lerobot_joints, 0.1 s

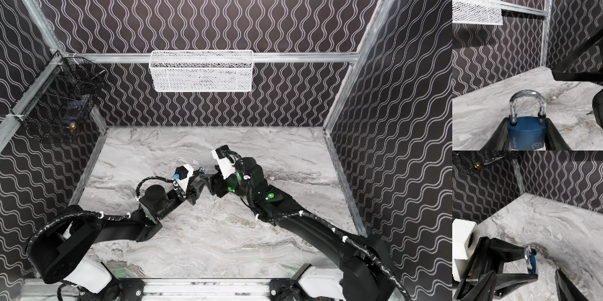R joints 41 73 52 0 -9 10, 304 -14 252, 60 71 -36, 69 -69 -23, 63. L joints -39 90 28 62 5 0, 326 21 196, 72 -70 -1, -70 -72 0, 37. Camera -121 -66 892, 63 0 -78, 0 -100 0
{"right_j1.pos": 40.8, "right_j2.pos": 73.4, "right_j3.pos": 51.9, "right_j4.pos": 0.2, "right_j5.pos": -8.8, "right_j6.pos": 10.0, "right_grip.pos": 67, "left_j1.pos": -39.3, "left_j2.pos": 90.2, "left_j3.pos": 28.4, "left_j4.pos": 61.6, "left_j5.pos": 5.5, "left_j6.pos": 0.4, "left_grip.pos": 40}

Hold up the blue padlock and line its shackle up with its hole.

{"right_j1.pos": 38.4, "right_j2.pos": 71.2, "right_j3.pos": 39.0, "right_j4.pos": 18.7, "right_j5.pos": -14.0, "right_j6.pos": 41.3, "right_grip.pos": 83, "left_j1.pos": -39.3, "left_j2.pos": 90.2, "left_j3.pos": 28.4, "left_j4.pos": 61.6, "left_j5.pos": 5.5, "left_j6.pos": 0.4, "left_grip.pos": 0}
